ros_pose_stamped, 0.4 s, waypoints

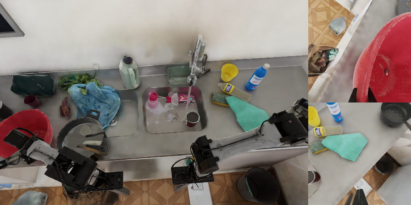R 110 -530 348, 47 -46 -76, -70 -71 0, 0. L 130 560 144, 7 63 -77, 80 43 42, 13. Camera -129 -40 988, 51 -2 -86, -7 -100 -2
right_pose: {position: {x: 0.1102, y: -0.5302, z: 0.3479}, orientation: {x: 0.867, y: -0.356, z: 0.324, w: 0.131}}
right_gripper: {position: 0.0000}
left_pose: {position: {x: 0.1301, y: 0.5595, z: 0.1444}, orientation: {x: -0.430, y: -0.838, z: -0.314, w: 0.118}}
left_gripper: {position: 0.0130}

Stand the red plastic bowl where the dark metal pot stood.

right_pose: {position: {x: 0.1102, y: -0.5301, z: 0.3480}, orientation: {x: 0.867, y: -0.356, z: 0.323, w: 0.132}}
left_pose: {position: {x: 0.1294, y: 0.5573, z: 0.1412}, orientation: {x: -0.432, y: -0.838, z: -0.311, w: 0.122}}
left_gripper: {position: 0.0000}
